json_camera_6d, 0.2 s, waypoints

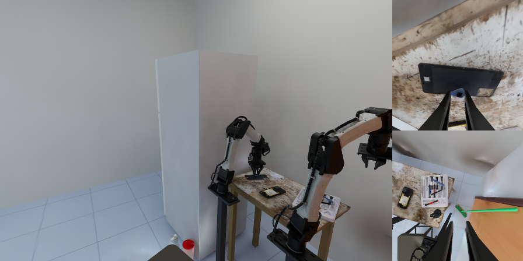R 730 147 785, 29 79 53, 74 17 -65, 23. L 420 302 1320, 3 96 27, 99 -8 15, 24. Camera 648, 0 -97 -24
{"right": {"position": [0.730, 0.147, 0.785], "rotation": [0.608, -0.586, 0.537, 0.738, 0.167, -0.654], "gripper": 0.023}, "left": {"position": [0.420, 0.302, 1.320], "rotation": [-0.168, -0.262, 0.950, 0.985, -0.078, 0.153], "gripper": 0.024}}

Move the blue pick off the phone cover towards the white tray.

{"right": {"position": [0.728, 0.147, 0.785], "rotation": [0.609, -0.585, 0.535, 0.737, 0.167, -0.655], "gripper": 0.023}, "left": {"position": [0.424, 0.302, 1.321], "rotation": [-0.168, -0.261, 0.950, 0.985, -0.085, 0.151], "gripper": 0.019}}
